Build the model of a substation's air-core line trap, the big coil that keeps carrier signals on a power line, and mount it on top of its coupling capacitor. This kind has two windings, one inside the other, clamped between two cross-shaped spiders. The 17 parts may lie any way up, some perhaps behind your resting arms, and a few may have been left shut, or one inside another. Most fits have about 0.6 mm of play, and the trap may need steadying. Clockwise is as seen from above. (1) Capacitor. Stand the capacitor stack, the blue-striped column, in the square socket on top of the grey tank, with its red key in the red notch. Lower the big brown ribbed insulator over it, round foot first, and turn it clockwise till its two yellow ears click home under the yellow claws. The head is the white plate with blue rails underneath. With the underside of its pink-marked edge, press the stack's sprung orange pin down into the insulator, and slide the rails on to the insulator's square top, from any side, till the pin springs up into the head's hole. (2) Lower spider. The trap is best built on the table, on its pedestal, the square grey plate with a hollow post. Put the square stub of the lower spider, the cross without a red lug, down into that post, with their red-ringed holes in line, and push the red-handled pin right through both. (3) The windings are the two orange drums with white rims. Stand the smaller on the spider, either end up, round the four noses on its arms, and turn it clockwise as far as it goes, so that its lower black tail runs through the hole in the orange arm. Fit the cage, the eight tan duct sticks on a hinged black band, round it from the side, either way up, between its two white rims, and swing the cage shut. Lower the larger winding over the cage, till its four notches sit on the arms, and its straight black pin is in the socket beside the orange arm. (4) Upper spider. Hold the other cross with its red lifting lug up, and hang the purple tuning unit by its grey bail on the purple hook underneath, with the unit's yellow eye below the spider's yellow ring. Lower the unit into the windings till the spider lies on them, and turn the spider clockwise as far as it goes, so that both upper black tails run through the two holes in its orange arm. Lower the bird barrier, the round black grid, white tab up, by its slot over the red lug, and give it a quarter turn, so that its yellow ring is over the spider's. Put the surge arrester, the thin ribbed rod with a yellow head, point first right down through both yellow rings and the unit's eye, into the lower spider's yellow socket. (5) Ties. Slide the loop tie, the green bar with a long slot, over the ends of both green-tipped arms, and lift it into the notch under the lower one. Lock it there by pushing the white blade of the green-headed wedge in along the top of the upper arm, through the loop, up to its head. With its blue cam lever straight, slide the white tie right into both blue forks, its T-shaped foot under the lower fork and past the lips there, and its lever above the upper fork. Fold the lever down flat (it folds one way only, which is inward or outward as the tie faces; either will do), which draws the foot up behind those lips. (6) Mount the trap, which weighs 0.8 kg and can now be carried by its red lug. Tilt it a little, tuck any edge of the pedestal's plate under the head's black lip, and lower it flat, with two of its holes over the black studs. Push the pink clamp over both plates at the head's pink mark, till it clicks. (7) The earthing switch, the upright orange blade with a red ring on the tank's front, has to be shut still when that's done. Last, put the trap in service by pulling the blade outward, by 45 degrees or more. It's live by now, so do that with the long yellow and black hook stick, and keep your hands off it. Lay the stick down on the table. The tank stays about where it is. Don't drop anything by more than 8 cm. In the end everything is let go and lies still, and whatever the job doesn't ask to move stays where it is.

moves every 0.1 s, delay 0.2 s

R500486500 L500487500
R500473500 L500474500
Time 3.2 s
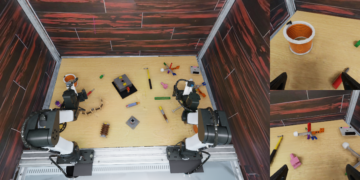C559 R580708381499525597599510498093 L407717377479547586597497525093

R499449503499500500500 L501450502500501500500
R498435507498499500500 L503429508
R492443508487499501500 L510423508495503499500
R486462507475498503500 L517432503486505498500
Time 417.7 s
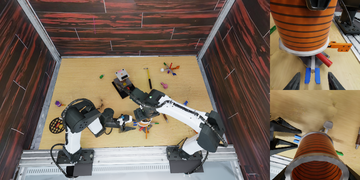C559 R518704326494600505594504534082 L505727323596528501502499400048

R512505488494499494490 L502495503502500498500
R512505488494500494490 L502495503502500498500
R512505488494500494490 L502495503
R512505488494500494490 L502496503
R512504488494499494490 L501498501
R512505488494499494490
R511504489495499495490
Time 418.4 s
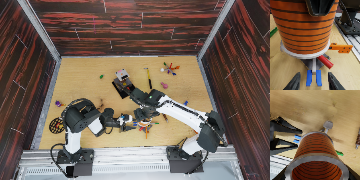C559 R518704326494600505594504534082 L506726323596527502502500400048

R510504490495500495490
R510504490495500495490
R510504490495500495490
R509504491495499495490
R509504491496499495490
R508503492496499496490
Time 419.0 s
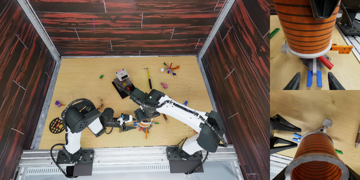C559 R519704325495600504594503534082 L506725323596527502502501400048

R507502493497500497490
R507502494497500497490
R506502494497500497490
R506502494497500497490 L500500500500500500460
R506502494498499497490 L500500500500500500460
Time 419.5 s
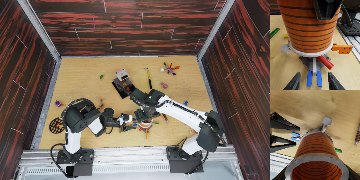C559 R519704325496600503594503534082 L506725323596527502502501400048

R506502495498499498490 L500500500500500500471
R506502495498500498490 L500500500500500500479
R506502495498500497490 L500500500500500500479
R505501495498500498490 L500500500500500500479
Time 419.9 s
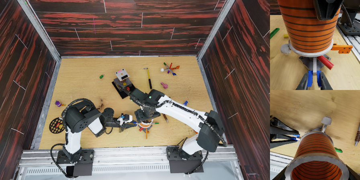C559 R519705324497600502594502534082 L506725323596527502502500400022

R506500495498500498490
R506500495498500498490
R505500495498499498490
R505500495498499498490
R505501495498499498490
R505500495498500498490
R505501495498500498490
R505500495498500498490
R505501495498499498490
R505501495498499498490
R505501495498500498490
R505500495498500498490
R505500495498500498490
R506501495498499498490
R505500495498499498490
R505500495498499498490
R505501495498500498490
R505500495498500498490
R505500495498500498490
R505500495498499498490
R505500495498499498490
R505500495498499498490
R505500495498500498490
R505500495498500498490
R505500495
R503500495
R502500495
R503500495
R503500496
R503500496
R503500496
R503500496
R503500496
R503500496
R502500497
R501500498
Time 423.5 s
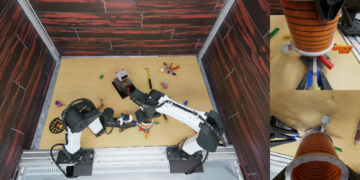C559 R520705324497600502594502534082 L506725323596527502502500400022

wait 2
R502502499500499499490
R503504499
R503505499
R501505501
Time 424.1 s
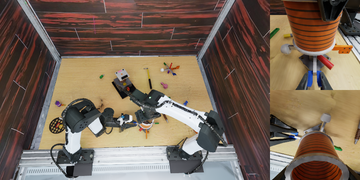C559 R520705323498600501594501534082 L506725323596527502502500400022

R499503502
R499503503
R499502503
R498501503
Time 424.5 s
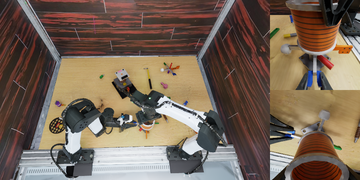C559 R522707322500600499594500534082 L506725323596527502502500400022

R498500504
R498500504
R498500503
R498500503
R498500503
R498500503
R498500503
R498500503
R499499503
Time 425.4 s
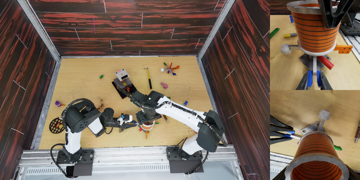C559 R522707322500600499594500534082 L506725323596527502502500400022

R500499502
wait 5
R500501502
R500502502
R500503501
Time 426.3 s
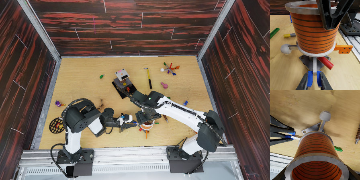C559 R521707323499600500594501534082 L506725323596527502502500400022

R500504501
R500504501
R500503501
R500503501
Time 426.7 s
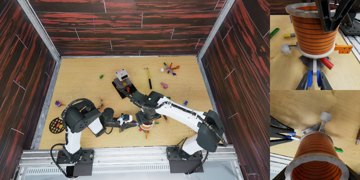C559 R521708323499600500594501534082 L506725323596527502502500400022

R500504501
R500504501
R500504501
R500503500
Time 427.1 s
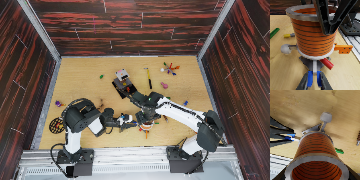C559 R521709323499600501594501534082 L506725323596527502502500400022

R501502500
R501502501
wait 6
R501500501
R501501501
R501503501
R501504500
R502504500499501499490
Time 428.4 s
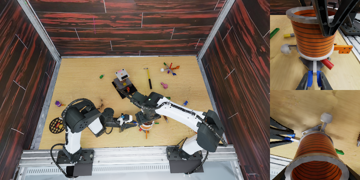C559 R521709323499600501594501535082 L506725323596527502502500400022

R501503500
R501503500
R501503500
R501503500
R501503500
R501503500
R501503500
R501503500
R501502500500503499490
R501502500500505499490
R501501500500508499490
R501501500500511499490
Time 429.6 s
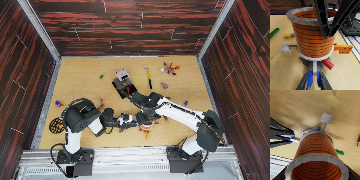C559 R521710323499600501594501535082 L506725323596527502502500400022

R500501499499512499490
R499500499499513499490
R500500499500513499490
R500500498500513499490
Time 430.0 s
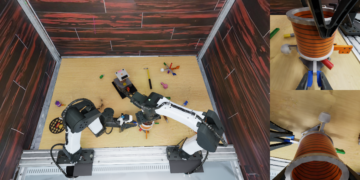C559 R521710323499600501596501528082 L506725323596527502502500400022

R500500498500513499490
R501500499500513499490
R501500499500513499490
R501500499500513499490
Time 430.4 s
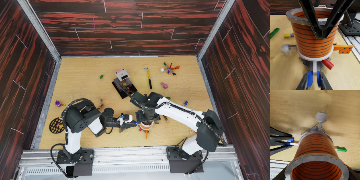C559 R521710323499600501599501517082 L506725323596527502502500400022

R501500499500513499490
R501500499500514499490
R501500499499514499490
R501500499499514499490
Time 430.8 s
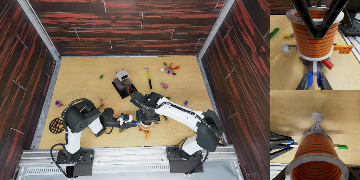C559 R521710323499600501600501506082 L506725323596527502502500400022

R501500499500513499490
R500500499500511499490
R500500499500510499490
R500500499500508499490
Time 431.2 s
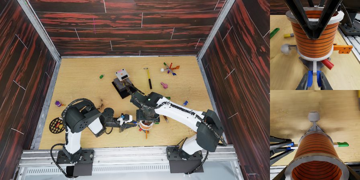C559 R521710323499600501600501495082 L506725323596527502502500400022

R500500499500507499490
R500500499500507499490
R500500499500507499490
R500500500500506499490
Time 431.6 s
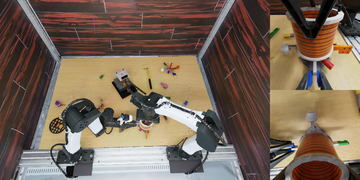C559 R521710323499600501599501489082 L506725323596527502502500400022

R500500500500506499490
R500500500500506499490
R500500500500506499490
R499500500500507499490
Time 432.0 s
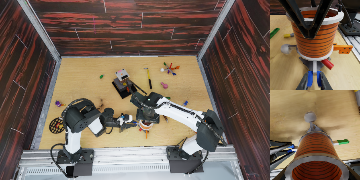C559 R521710323499600501599501485082 L506725323596527502502500400022

R499500500500507499490
R499500500500506499490
R500500500500506499490
R500500500500505499490
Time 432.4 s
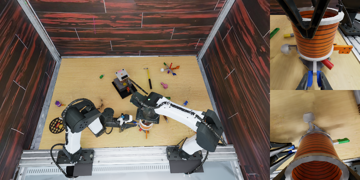C559 R521710323499600501598501480082 L506725323596527502502500400022

R500500500500504499490
R500500500500503499490
R499500500500503500490
hold
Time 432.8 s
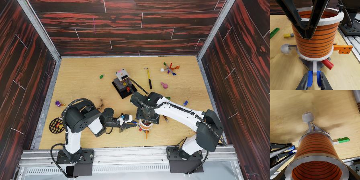C559 R521710323499600501597501478082 L506725323596527502502500400022

hold
R500500499500503499490
R500500499500504499490
R500500500500504499490
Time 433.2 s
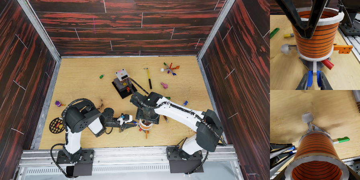C559 R521710323499600501597501476082 L506725323596527502502500400022

R500500500500504500490
R500500500500503500490
R500500500500503500490
hold
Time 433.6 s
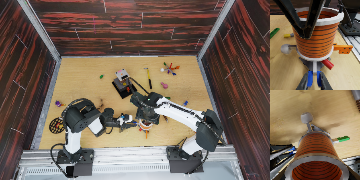C559 R521710323499600501596501473082 L506725323596527502502500400022

R500500499500503499490
R500500499500503499490
hold
hold
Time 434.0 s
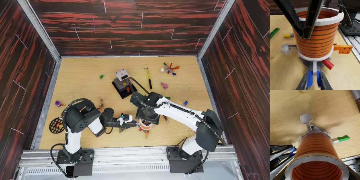C559 R521710323500600501596501471082 L506725323596527502502500400022

hold
hold
hold
R499500500500503500490
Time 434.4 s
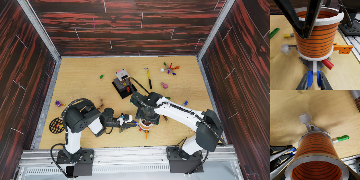C559 R521710323500600501595500470082 L506725323596527502502500400022

R499500500500504500490
R499500499500504500490
R499500500500505500490
R499500500500505500490
R499500500500506500490
R499500500500507500490
R499500500500507500490
R499500500500507500490
R499500500500507500490
R499500500500507500490
R499500500500507500490
R499500500500507500490
R500497500501504500490 L499502501
R501493500501500500490 L498503502500499502490
R501493500501500500514 L498503501500499501526
R501494500501501500512 L499503501500499502526
R501494500501501500511 L499503501500499502522
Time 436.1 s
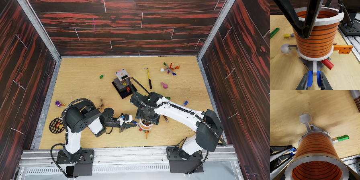C559 R521710323500600501595500470082 L506725323596527502502500400023

R501494500 L499503501
R501494500 L499502501
R501494500 L499502501
R500488500 L495500502
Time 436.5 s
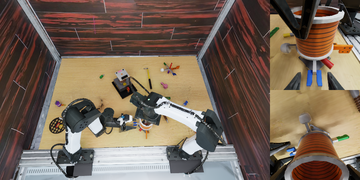C559 R521710323500600501595500469093 L506726323596527502502500400046

R500482501 L491498503
R500476500 L488497502
R502476499 L488495501
R503478497 L490493499
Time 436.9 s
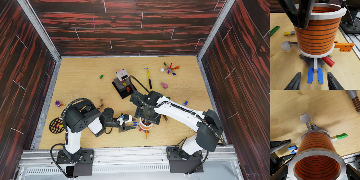C559 R520707323500600501595501468093 L504727324596529503503500400046

R504481496 L492494497
R504487497 L491494497
R503492497 L490494496
R503495498 L489494497
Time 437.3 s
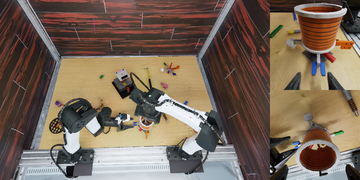C559 R520701323500600501595501468093 L502726325596529504504500400046

R502496498 L489494496
R501496499 L490495496
R500496499 L491495495
R500495500 L494496496
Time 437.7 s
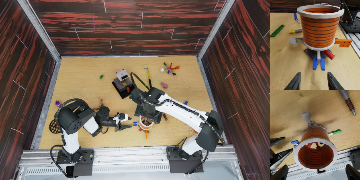C559 R521701323501600500595499468093 L499725325596529504505500400046

R500495500 L496496496
R501496500 L497497496
R500496500 L498497496
R500496500 L498497497
